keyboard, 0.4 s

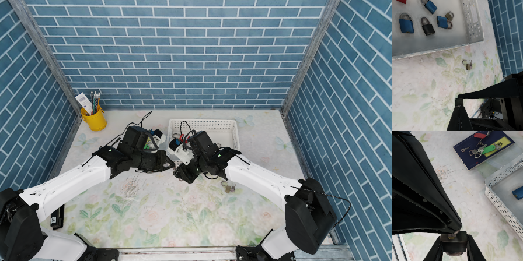R -54 700 391, -64 74 21, 53 22 82, 31. L -81 678 406, 70 66 26, 71 -66 -24, 2. Camera 868, 1 77 64, 100 -1 0

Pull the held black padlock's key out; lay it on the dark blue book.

R> x31 L> a2 r6 w5 x2
